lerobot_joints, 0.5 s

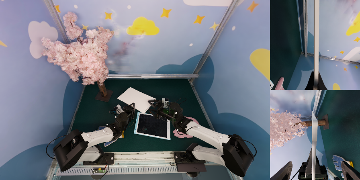R joints 37 68 32 22 -15 89, 280 -44 223, 61 76 -23, -18 -16 -97, 87. L joints -49 74 24 42 -26 -102, 300 74 212, 92 -37 -10, 15 11 98, 5. Camera -128 76 900, 63 -2 -77, -2 -100 1
{"right_j1.pos": 36.9, "right_j2.pos": 67.5, "right_j3.pos": 31.6, "right_j4.pos": 21.9, "right_j5.pos": -14.5, "right_j6.pos": 88.8, "right_grip.pos": 91, "left_j1.pos": -49.0, "left_j2.pos": 73.5, "left_j3.pos": 24.4, "left_j4.pos": 42.0, "left_j5.pos": -26.5, "left_j6.pos": -102.3, "left_grip.pos": 5}

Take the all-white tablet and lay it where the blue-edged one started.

{"right_j1.pos": 38.1, "right_j2.pos": 70.7, "right_j3.pos": 33.3, "right_j4.pos": 25.6, "right_j5.pos": -13.6, "right_j6.pos": 89.5, "right_grip.pos": 46, "left_j1.pos": -49.0, "left_j2.pos": 73.5, "left_j3.pos": 24.4, "left_j4.pos": 41.8, "left_j5.pos": -26.5, "left_j6.pos": -102.3, "left_grip.pos": 0}
